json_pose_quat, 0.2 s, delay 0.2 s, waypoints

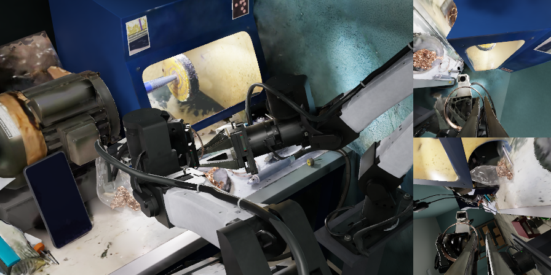R 224 39 156, 46 85 -25, -42 -4 -91, 16. L 245 55 212, 59 -78 -19, 34 2 94, 6. Camera -409 531 807, 62 -50 -60, -62 -78 0
{"right": {"position": [0.224, 0.039, 0.156], "rotation": [0.609, -0.721, 0.328, -0.042], "gripper": 0.016}, "left": {"position": [0.245, 0.055, 0.212], "rotation": [0.625, 0.690, 0.347, 0.113], "gripper": 0.006}}

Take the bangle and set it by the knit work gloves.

{"right": {"position": [0.218, 0.024, 0.161], "rotation": [0.610, -0.715, 0.339, -0.033], "gripper": 0.017}, "left": {"position": [0.241, 0.065, 0.212], "rotation": [0.609, 0.714, 0.318, 0.138], "gripper": 0.000}}
